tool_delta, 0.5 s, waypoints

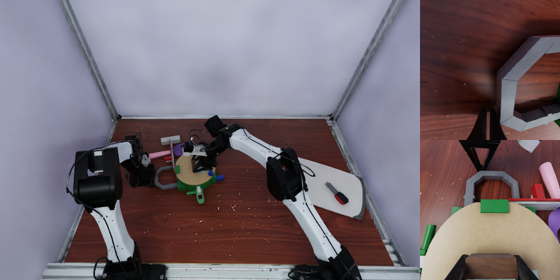R -77 788 551, -70 70 -14, -19 0 98, 46. L -255 847 496, 26 97 3, 95 -26 17, 5. Camera 862, -1 75 66, 100 2 0

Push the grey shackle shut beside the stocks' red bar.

R500500500500500500454 L505516501500502498499
